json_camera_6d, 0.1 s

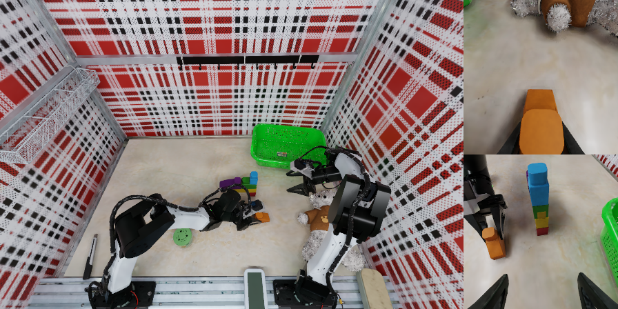R 236 111 769, -82 26 52, 17 -75 64, 71. L 107 262 789, 85 25 46, 13 75 -64, 31. Camera 805, -1 -64 -77
{"right": {"position": [0.236, 0.111, 0.769], "rotation": [-0.553, -0.605, -0.573, 0.166, -0.754, 0.635], "gripper": 0.071}, "left": {"position": [0.107, 0.262, 0.789], "rotation": [0.505, -0.607, -0.613, 0.126, 0.755, -0.644], "gripper": 0.031}}

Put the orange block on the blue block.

{"right": {"position": [0.236, 0.111, 0.769], "rotation": [-0.551, -0.605, -0.574, 0.166, -0.754, 0.635], "gripper": 0.071}, "left": {"position": [0.105, 0.230, 0.751], "rotation": [0.477, -0.600, -0.643, 0.117, 0.768, -0.630], "gripper": 0.000}}
